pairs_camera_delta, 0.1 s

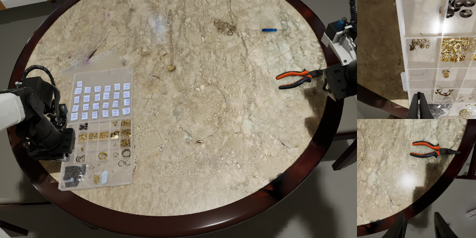R 338 -73 660, -4 12 99, 95 -30 7, 40. L -295 100 788, 9 53 84, 99 -10 -5, 3. Camera 727, -9 -50 -86

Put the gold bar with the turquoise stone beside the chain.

R: position x=+0 y=+0 z=+0 grip=+1 | L: position x=-1 y=-14 z=-23 rotation rx=+0.8 ry=+0.3 rz=-0.3 grip=-3
